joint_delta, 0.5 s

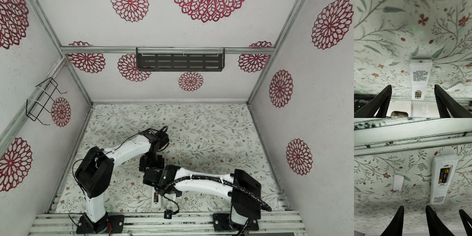R joints 72 99 75 -65 8 -103, 124 -12 94, 16 -2 -99, 10 100 0, 39. L joints -41 110 80 -69 7 -43, 224 82 64, -20 1 -98, 3 -100 -2, 73. Camera -107 -26 915, 62 -2 -78, -2 -100 1

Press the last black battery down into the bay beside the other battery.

R503493501495502506501 L510442492443511505501
